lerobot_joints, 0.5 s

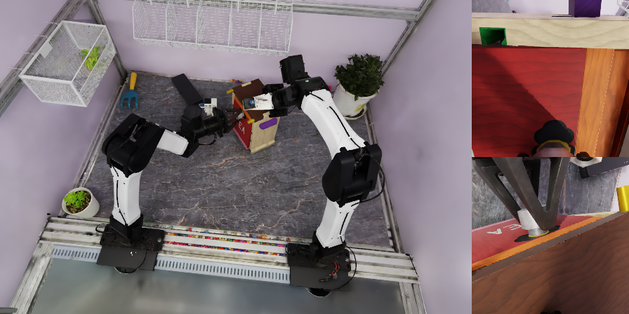R joints 21 108 104 -51 -21 -87, 435 -75 223, 38 51 -77, 79 24 56, 0. L joints -25 117 55 58 30 -88, 440 2 154, 56 -83 -6, 4 -4 100, 28. Camera -160 -30 888, 50 3 -87, 10 -100 2
{"right_j1.pos": 21.4, "right_j2.pos": 108.5, "right_j3.pos": 104.3, "right_j4.pos": -51.0, "right_j5.pos": -20.7, "right_j6.pos": -87.2, "right_grip.pos": 0, "left_j1.pos": -25.1, "left_j2.pos": 116.8, "left_j3.pos": 54.5, "left_j4.pos": 58.1, "left_j5.pos": 30.4, "left_j6.pos": -87.6, "left_grip.pos": 31}

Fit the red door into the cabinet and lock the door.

{"right_j1.pos": 21.4, "right_j2.pos": 108.5, "right_j3.pos": 104.3, "right_j4.pos": -51.0, "right_j5.pos": -20.7, "right_j6.pos": -87.2, "right_grip.pos": 0, "left_j1.pos": -25.1, "left_j2.pos": 117.0, "left_j3.pos": 53.8, "left_j4.pos": 62.2, "left_j5.pos": 30.8, "left_j6.pos": -88.6, "left_grip.pos": 0}
